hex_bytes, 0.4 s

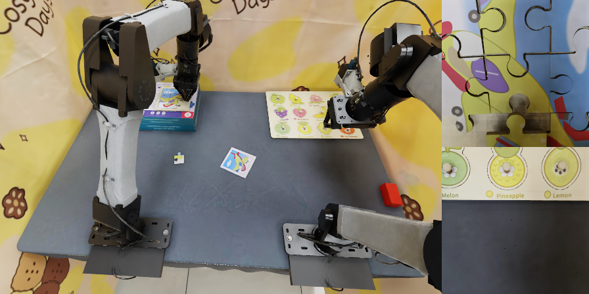R 285 400 327, 0 94 33, 100 0 1, 46. L -116 463 502, -16 99 -3, 9 5 99, 28. Camera 558, -1 84 54, 100 1 0

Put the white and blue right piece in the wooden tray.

8008008008008008007F37FF7F780080D803800CFA
